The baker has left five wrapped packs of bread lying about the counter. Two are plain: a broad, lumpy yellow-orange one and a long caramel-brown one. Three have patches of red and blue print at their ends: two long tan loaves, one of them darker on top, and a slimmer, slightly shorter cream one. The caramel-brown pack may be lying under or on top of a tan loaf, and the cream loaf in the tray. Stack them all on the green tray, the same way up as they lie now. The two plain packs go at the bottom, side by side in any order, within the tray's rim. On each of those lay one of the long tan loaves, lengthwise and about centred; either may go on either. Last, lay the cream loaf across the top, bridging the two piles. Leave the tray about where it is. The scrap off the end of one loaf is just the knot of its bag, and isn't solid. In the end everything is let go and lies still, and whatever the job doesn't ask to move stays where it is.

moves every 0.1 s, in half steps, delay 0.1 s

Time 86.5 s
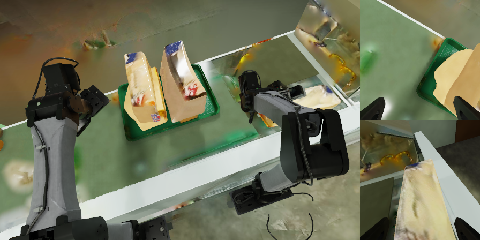C563 R586662344593531522515523404091 L413633328470585544566485574092

R508530471469502485500
R508544471462502486500
R508558469455502484500
R508560469455502484500
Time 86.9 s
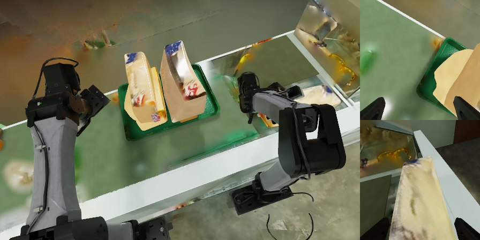C563 R586666344593531520515517403091 L413633328470585544566485574092

R509556467457502484500
R509552465457502484500
R509536467464500486500
R508518469471500486500
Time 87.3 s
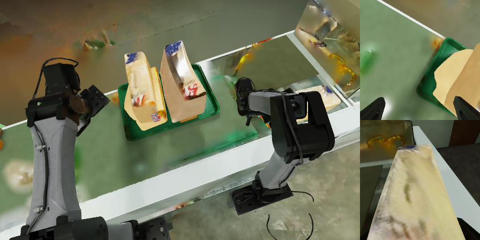C563 R586675343593532516515504401091 L413633328470585544566485574092

R508506469476500487460
R508506469476500487460
R508506469476500487460
R508506469476500487460
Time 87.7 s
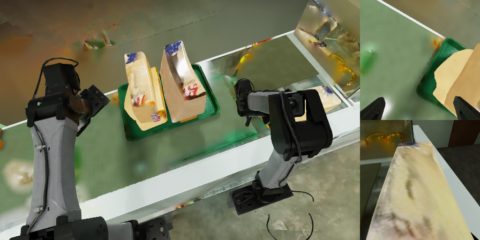C563 R587676343594532515515503401076 L413633328470585544566485574092

R507516467473500491460
R504528464472500497460
R504528464472500497490
R504526464472500497490
R504526464472500497490
R504526464472500497490
R504526464472500497490
R504526464472500497490
R504526464472500497490
R504526464472500497490
R503524466472500497490
R503524466472500497490
R503524466472500497490
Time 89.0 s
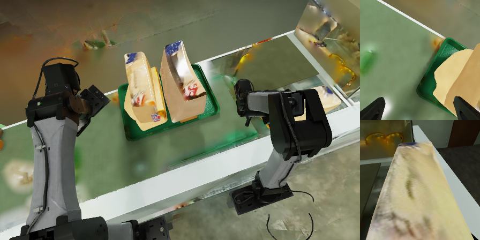C563 R587676343594531515515503401076 L413633328470585544566485574092

R503524466472500497490
R503524466471500498490
R503522466473500499490
R503522466473500499490
R503522466473500499490
R507468483489500489490
R510414501503502480490
R505392505500498484490
R501370513498494485490
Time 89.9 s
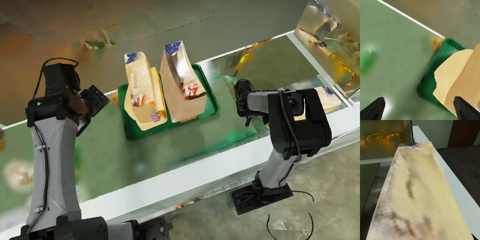C563 R587676342594532515515501401076 L413633328470585544566485574092

R482356545498484491490
R465350569497474497490
R445346595496464499490
R431346603496454501490
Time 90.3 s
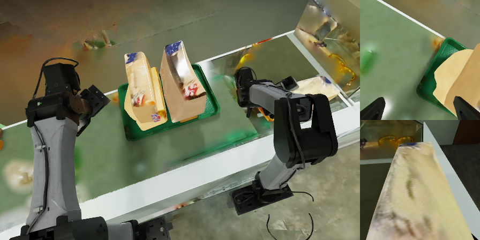C563 R583666350590539521523500403076 L413633328470585544566485574092

R425342602496448499490
R421338599500446500490
R420330590504442499490
R418324588510438501490
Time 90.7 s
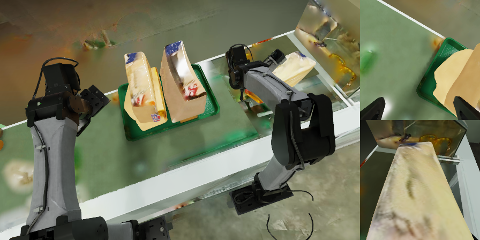C563 R569654366577549542550496413076 L413633328470585544566485574092

R415320576514432502490
R412310572522428504490
R410294563529424506490
R408280558537420508490
